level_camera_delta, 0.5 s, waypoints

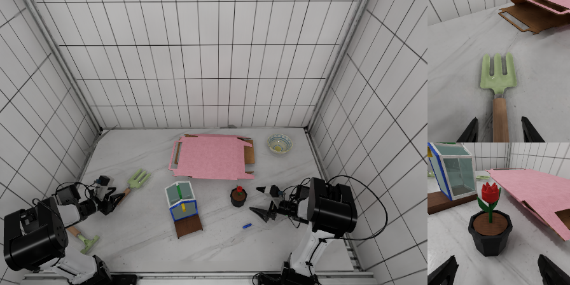R 165 842 425, -89 18 41, 41 -4 91, 88. L -409 840 453, 44 50 74, 86 0 -51, 47. Camera 898, -1 75 66, 100 1 0

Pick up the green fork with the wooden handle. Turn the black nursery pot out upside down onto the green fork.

R467509495496496505499 L505528497501500500501
